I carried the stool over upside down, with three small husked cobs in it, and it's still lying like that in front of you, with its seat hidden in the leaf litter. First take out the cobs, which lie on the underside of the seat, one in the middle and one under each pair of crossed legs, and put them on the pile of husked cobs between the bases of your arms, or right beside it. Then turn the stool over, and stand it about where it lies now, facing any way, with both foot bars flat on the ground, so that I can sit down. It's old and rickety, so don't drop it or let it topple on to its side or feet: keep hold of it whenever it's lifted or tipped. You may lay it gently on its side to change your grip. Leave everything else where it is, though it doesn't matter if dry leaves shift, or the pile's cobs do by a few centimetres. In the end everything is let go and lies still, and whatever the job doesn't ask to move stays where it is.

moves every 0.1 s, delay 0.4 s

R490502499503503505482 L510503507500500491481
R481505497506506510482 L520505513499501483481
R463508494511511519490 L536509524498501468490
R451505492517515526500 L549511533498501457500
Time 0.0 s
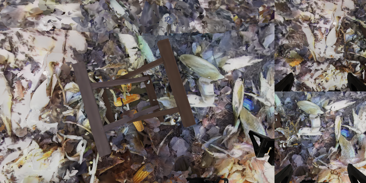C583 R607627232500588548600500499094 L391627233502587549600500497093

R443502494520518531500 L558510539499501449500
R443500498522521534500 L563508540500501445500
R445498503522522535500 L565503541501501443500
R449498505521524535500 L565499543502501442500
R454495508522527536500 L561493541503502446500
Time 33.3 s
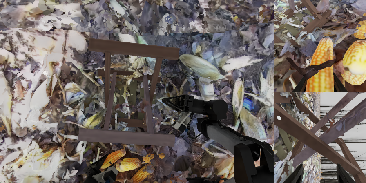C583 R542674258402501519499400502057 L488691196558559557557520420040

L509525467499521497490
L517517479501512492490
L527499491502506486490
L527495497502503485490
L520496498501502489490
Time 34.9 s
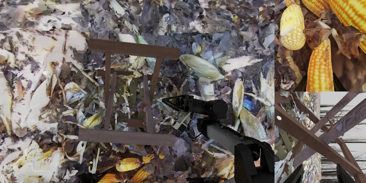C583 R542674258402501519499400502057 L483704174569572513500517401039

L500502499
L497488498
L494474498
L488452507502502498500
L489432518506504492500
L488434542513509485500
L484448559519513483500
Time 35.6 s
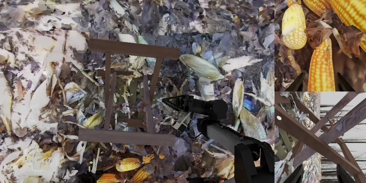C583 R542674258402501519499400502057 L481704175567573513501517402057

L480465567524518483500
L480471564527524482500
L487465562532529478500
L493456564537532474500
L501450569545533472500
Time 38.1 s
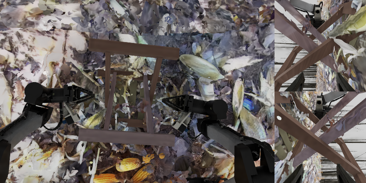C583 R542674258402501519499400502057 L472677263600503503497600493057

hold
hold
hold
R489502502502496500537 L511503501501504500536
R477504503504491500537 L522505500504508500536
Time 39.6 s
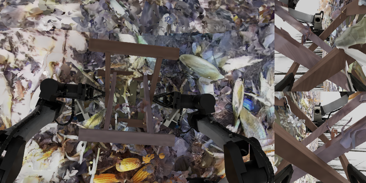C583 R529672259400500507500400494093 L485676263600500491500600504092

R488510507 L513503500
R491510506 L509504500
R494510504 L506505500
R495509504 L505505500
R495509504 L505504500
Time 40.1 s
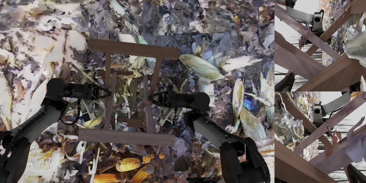C583 R524672260400500508499400495093 L491675263600500491500600504092

R495509504 L504503499
R496508504 L503502499
R498506502
R499502501
R500500500
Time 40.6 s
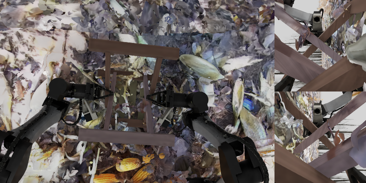C583 R522673261400501508499400496093 L492676263600501492499600503092

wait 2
R499500499500499500494 L500500500500500500494
R499500499500499500494 L501500500500500500494
R499500499500499500489 L501500500500500500489
R499500499500499500489 L501500500500500500489
R499499499500500500489 L501501499499500500489
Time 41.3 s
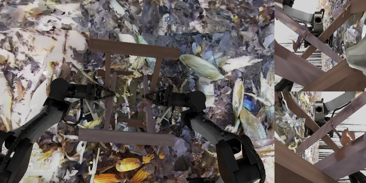C583 R522674261400501509499400496092 L493676263600501492499600503091

R499498500500500500489 L501501500499499500489
R499499501500500500489 L501502501499498500489
R499499501500500500494 L501502502499498500489
R499499501501501500489 L501502502499498500494
R499499501501501500494 L501502502499498500494
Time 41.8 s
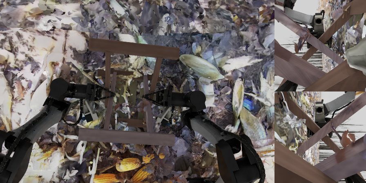C583 R522675261400501508499400497079 L493675263600501490499600504077

R499499501501501500494 L501502502499498500494
R497490501504501501494 L503492501502498499504
R495480500507501502504 L505482500505498497500
R495460499509501504500 L505463499506498496500
R496441499510501506500 L505443498507498494500
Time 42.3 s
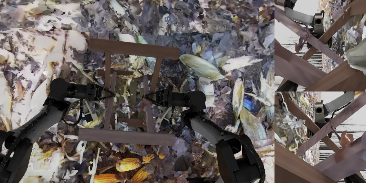C583 R522675261400501507499400498077 L493675263600501490499600504075

R496422498503501507500 L505423498500498494500
R496403498496500508500 L505404497493499494500
R496394498486500509500 L505394498483499495500
R495393499479500509500 L505392498476499496500
R495401499474500509500 L505401499471499497500
R495410498470500510500 L505409498467500497500
R495421497468500510500 L505420497465500498500
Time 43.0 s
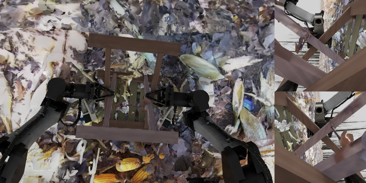C583 R522667261400501507499400510077 L493667262600500490499600492075

R495428496466499509500 L505427496464500498500
R494432494466499509500 L505431495463499498500
R494435493466499509500 L505433493463499498500
R494438491465499509500 L505436492462500498500
R494440491465499509500 L505438492462500498500
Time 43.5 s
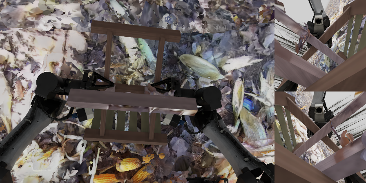C583 R522650263400500508504417556077 L493650264600500490495584446075

R494441491465499509500 L505439492462500498500
R494442490465499509500 L505439492462500498500
R494442489465499509500 L505440492462500498500
R494443489466499509500 L505441492463500498500
R493444489466499510500 L505442492463500498500
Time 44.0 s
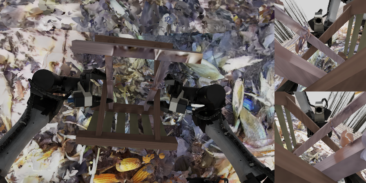C583 R522645263400500508507461592077 L493645265600500491492541409075

R493444489466498510500 L505442492463500498500
R493445488466498510500 L505444492463500498500
R493445488467498510500 L505444492464500498500
R493449487467498510500 L505449491464500497500
R493453487467498509500 L505453491465499497500
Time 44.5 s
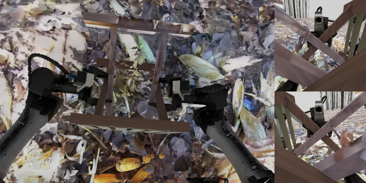C583 R522644263400501509509519598077 L493643265600500490490482402075

R493461487468499509500 L504461492465499497500
R493468487468499509500 L504469492465500497500
R493482487468499509500 L505483492465500497500
R493494488468499509500 L505496493466500498500
R493503490475499509500 L505505495473499497500
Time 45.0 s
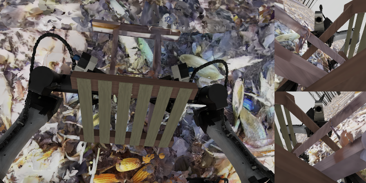C583 R522644263400500508506571570077 L493642266600500490493430429075

R493509492482499508500 L505512497479499497500
R493507493492499507500 L504510497489499496500
R493502494500500506500 L504505497497498495500
R493496494506500506500 L504498497503498495500
R494492494510500506500 L504494498507498495500
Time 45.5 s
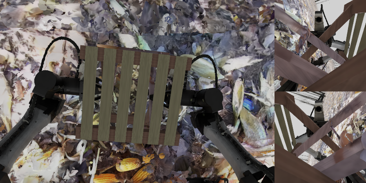C583 R522651261400500508502597524077 L493650265599500490497403474075

R494490495510501505500 L505492499508498496500
R494489496511501504500 L505491499508498496500
R494489496509501503500 L505491499507498497500
R494492497507500503500 L504494500505498498500
R494496497506500502500 L504498500503498499500
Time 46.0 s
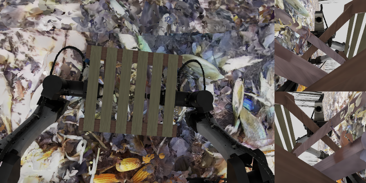C583 R522663261400500508501600507077 L493662264600500490499400491075

R494499498504500502500 L504502501502498499500
R494502498503500501500 L504504501500498500500
R494504498502500500500 L505505501499498500500
R494506497502500500500 L505507500500498501500
R494511497501500499500 L505512500498499501500
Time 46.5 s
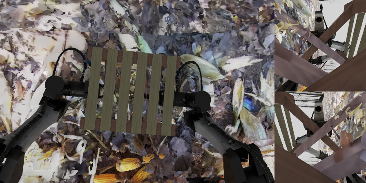C583 R522667261400500508501600506077 L493666264600500490499400492075

R494511497 L505512500
R494510497 L504512500
R494510497 L504512500
R494510497 L505512500
R494510497 L505512500
R494510497 L505512500
R494510497 L505512500
R494510497 L504512500
R498506499501500499517 L501507500499499501518
R502502500501500499517 L498503501499499501518
R508501499501500499512 L491502500499499501512
R515498500 L484498499
R522497498 L477498499
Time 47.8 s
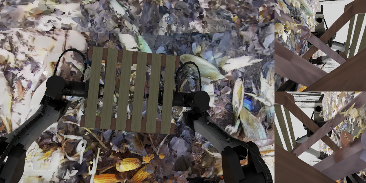C583 R522668261400500509501600504077 L493667265600500491500400495075

R529497497 L470497499
R542496491503501500500 L455495499501499500500
R552493488503503501500 L443493498502497500500
R562490482504510501500 L432489494503491500500
R565485478507514501500 L429483491506486499500
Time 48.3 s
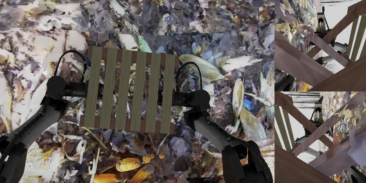C583 R524671261400502509502600502093 L492670265600501493501400497093

R552482477508513501500 L443476487510488498500
R539480482509510500500 L458470489514490498500
R521483489509505500500 L477472493514495498500
R509486491507501500500 L488476494512499498500
R503489493507499500500 L494478496512501499500
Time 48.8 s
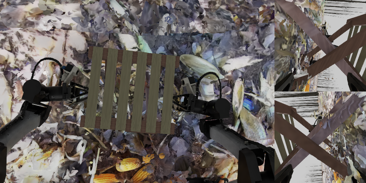C583 R546673257403503523502600496093 L469675265600505506504400509093

R502490494506499500500 L495480496510501499500
R502491493506499500500 L495481496510501499500
R502491493505499500500 L495481496509502499500
R501492494504499500500 L495482496509501499500
R500492496504499500500 L496487497507501499500
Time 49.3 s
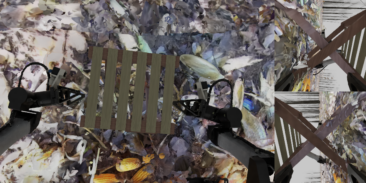C583 R553671255405502530502600499093 L463673263599504513503400505093

R501496499 L498494496504502500500
L500500497
L500502498
L500502499
L500502500
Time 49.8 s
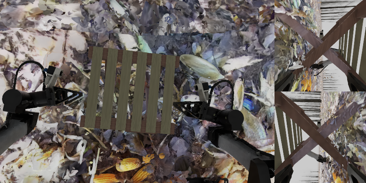C583 R553668253404501529502600504093 L461668263599501514502400497093

L500502501
L500502501
hold
hold
hold
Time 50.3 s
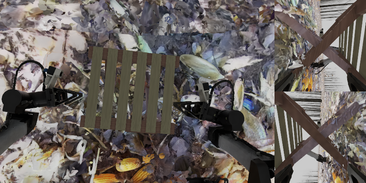C583 R553668253404500529502600505093 L461667262599501512502400495093

hold
L496501488505498504494
L492503476509496508494
L486505456517494514489
L482507446523492519489
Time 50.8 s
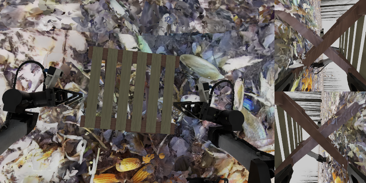C583 R553668253404500529502600505093 L461668262599502512502400496093

L483515439528496523489
L486522437530500526489
L492530439530508527489
L497536438528514527489
L503539437526522528489
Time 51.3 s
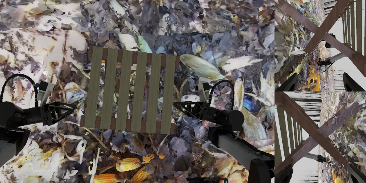C583 R553668253404500529502600505093 L457666247598511518515403480077

L507541434524528528489
L508540432524532528489
L507538432524534528489
L507534433526535528489
L506532435527535529489
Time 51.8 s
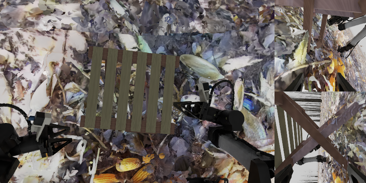C583 R553668253404500529502600505093 L454671224593532516535428441056

L504534438526533528489
L502539441525529528489
L499545448522522525489
L499546456521517523492
L499539472518509517500
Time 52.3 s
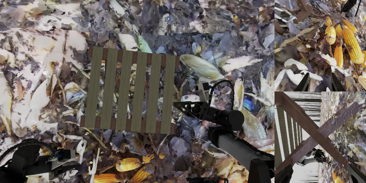C583 R553668253404500529502600504093 L460680198581559492517464408036

L502529485516503512500
L503517499511498506500
L502510506506495503500
L502506507503495502500
L500506503501496502500
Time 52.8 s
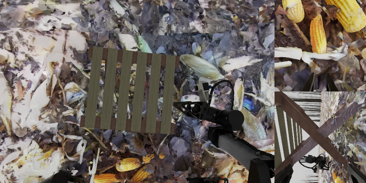C583 R553669253404501529502600504093 L461694175558580486487492401022

L500506501500497502500
L499506500499498502500
L500505499
L500503498
hold
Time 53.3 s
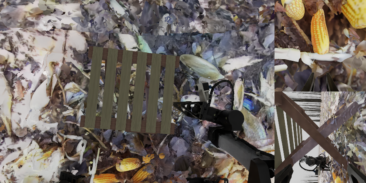C583 R553669253404501529502600504093 L462696176556583494489500401022

hold
hold
hold
L509506497
L519512495
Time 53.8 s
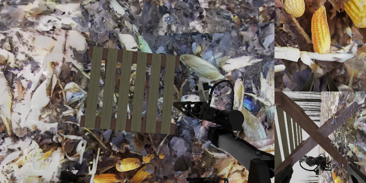C583 R553669253404501529502600504093 L462697176555584494490500400022

L525512495
L528507499
L532497503502497495500
L536491505502497494500
L538488506502498494500
L537489505502498495500
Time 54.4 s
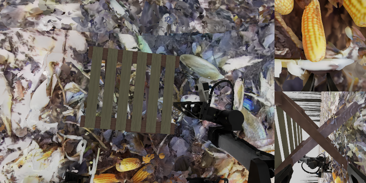C583 R553669253404501529502600504093 L464703173551586491488497401022

L534490504502498495500
L533491503502499495500
L525491504501499495500
L519491504501499496500
L505482505501499496500
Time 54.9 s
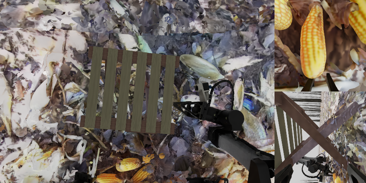C583 R553669253404501529502600504093 L474704172551586493489498401022

L495474506501499496500
L486458509501499496500
L477449511
L472449512
L472451510499502503500
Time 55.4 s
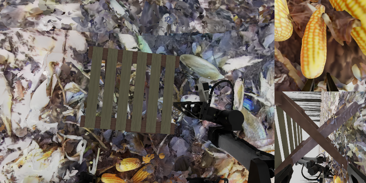C583 R553669253404501529502600504093 L478703172553585493490499401022

L475462506498504505500
L477472502498504506500
L483486497497504505500
L488492496498504504500
L494494496498503502500
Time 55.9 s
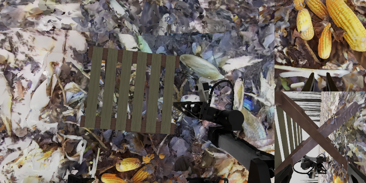C583 R553669253404501529502600504093 L472684178559581498494502400022

L498492499
L501490500
L502489501
L502491501
L501495500
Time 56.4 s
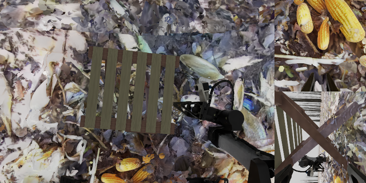C583 R553669253404501529502600504093 L467681178554584495492500400022

L500498499
hold
hold
hold
hold
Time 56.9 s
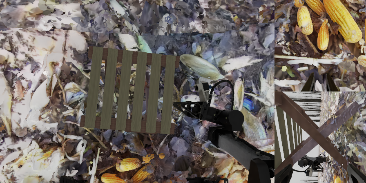C583 R553669253404501529502600504093 L467679178554584494490499400022

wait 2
L500500501501500499540
L500500501501500499540
L500500500500500500540
L500501500500500500532
L500502500500500500523
L500502501500500500507
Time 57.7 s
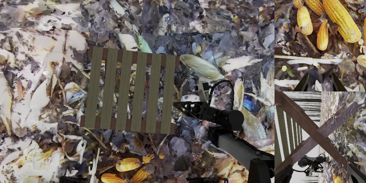C583 R553669253404501529502600504093 L467678178555584494490499400050

hold
hold
hold
L500502500
L499502499
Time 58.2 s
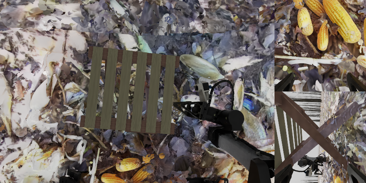C583 R553669253404501529502600504093 L467678178555583494490499400092

L499503499
L499503499
L499503499
L499503499
L499502499
L499502499
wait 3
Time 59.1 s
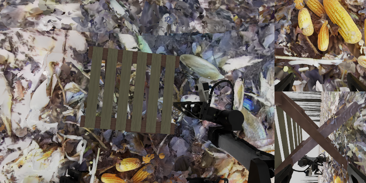C583 R553669253404501529502600504093 L467678178555583494490500400092

hold
hold
hold
hold
hold
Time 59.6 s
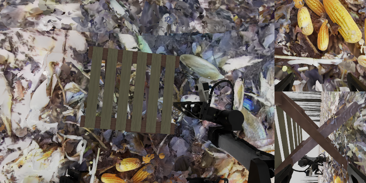C583 R553669253404501529502600504093 L467678178555583494490499400092

hold
hold
hold
hold
hold
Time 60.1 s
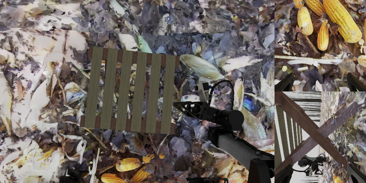C583 R553669253404501529502600504093 L467678178555583494490499400092

hold
hold
hold
hold
hold
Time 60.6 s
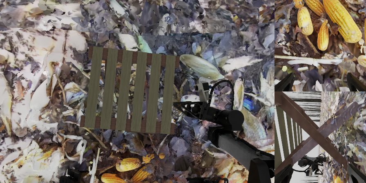C583 R553669253404501529502600504093 L467678178555583494490499400092

done
